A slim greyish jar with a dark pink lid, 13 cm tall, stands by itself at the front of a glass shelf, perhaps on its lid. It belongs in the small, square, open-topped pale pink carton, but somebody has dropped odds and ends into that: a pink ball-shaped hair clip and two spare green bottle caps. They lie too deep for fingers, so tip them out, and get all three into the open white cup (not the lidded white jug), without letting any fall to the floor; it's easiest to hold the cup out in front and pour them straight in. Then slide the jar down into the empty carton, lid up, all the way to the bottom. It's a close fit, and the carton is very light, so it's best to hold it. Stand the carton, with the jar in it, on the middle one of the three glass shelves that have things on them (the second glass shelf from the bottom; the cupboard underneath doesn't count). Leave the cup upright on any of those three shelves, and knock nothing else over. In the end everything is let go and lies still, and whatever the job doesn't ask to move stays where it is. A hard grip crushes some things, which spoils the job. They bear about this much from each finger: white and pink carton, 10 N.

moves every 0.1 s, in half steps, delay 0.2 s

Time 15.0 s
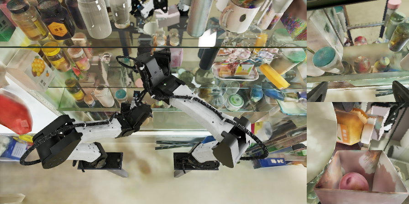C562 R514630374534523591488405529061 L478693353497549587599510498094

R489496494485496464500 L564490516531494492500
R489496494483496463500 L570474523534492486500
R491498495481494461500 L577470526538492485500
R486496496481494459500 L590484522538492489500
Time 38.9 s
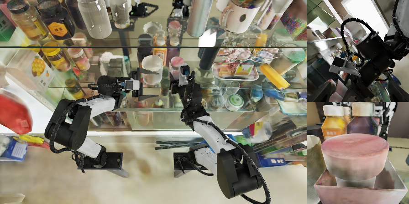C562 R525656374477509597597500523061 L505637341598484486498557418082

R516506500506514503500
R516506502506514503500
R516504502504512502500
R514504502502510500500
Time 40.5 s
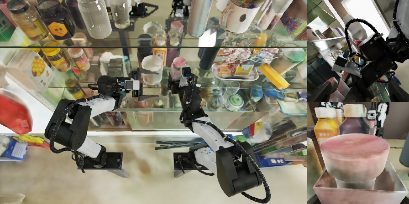C562 R528657374484505599599501516086 L505637341598484486498557418082

hold
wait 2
R502500486
R506496472
R510492453502502500500
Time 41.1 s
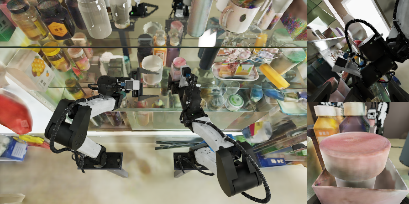C562 R528657374484507598599501516086 L505637341598484486498557418082

R511496443
R509504447
R509514463494502497500
R508520471492502497500
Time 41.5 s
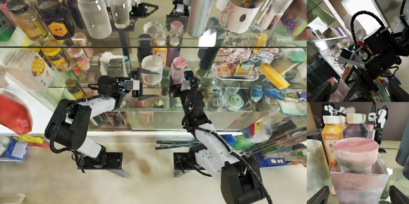C562 R529653365483502598598501517086 L505637341598484486498557418082

R505524474490502497500
R505522474492502497500
R505516476494502497500
R505518478494502497500
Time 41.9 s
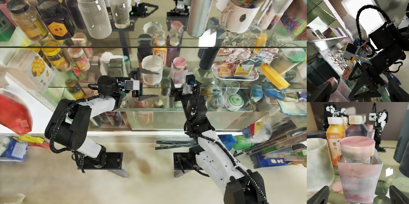C562 R529653362482503598598501518086 L505637341598484486498557418082

R505518480494502497500
R505516480
R504516482
R504516488
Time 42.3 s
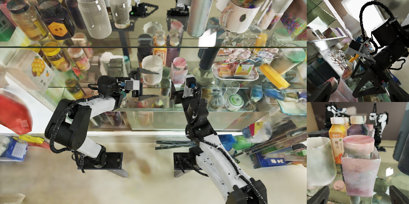C562 R530653359482504598598501518086 L505637341598484486498557418082

R505518495
R504518499
R504514499
R504512499
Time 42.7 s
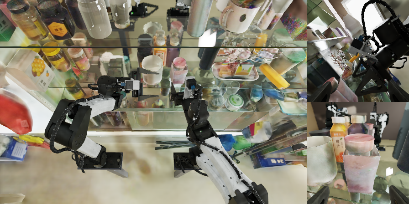C562 R530653357482505598598501518086 L505637341598484486498557418082

R504512499
R502510498
R502504498
hold
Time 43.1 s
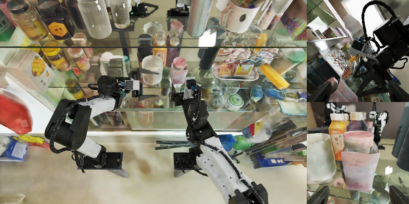C562 R530655357483506598599500517086 L505637341598484486498557418082

hold
hold
hold
hold
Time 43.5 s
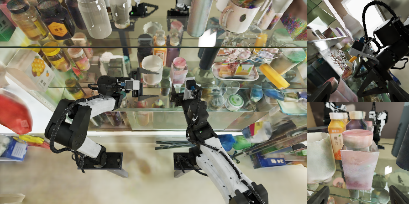C562 R530655357483506598599500517086 L505637341598484486498557418082

hold
hold
hold
hold
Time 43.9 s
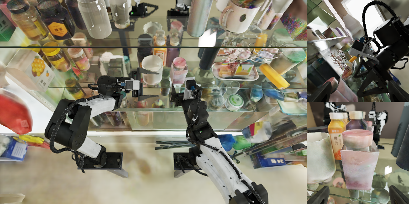C562 R530655357483506598599500517086 L505637341598484486498557418082

hold
hold
hold
hold
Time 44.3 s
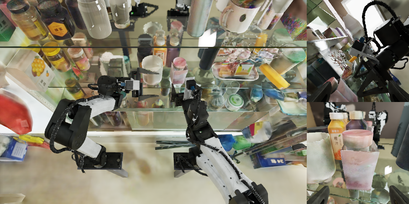C562 R530655357483506598599500517086 L505637341598484486498557418082

hold
hold
hold
hold
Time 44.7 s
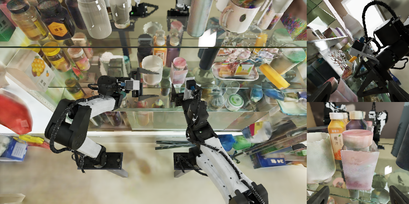C562 R530655357483506598599500517086 L505637341598484486498557418082

done
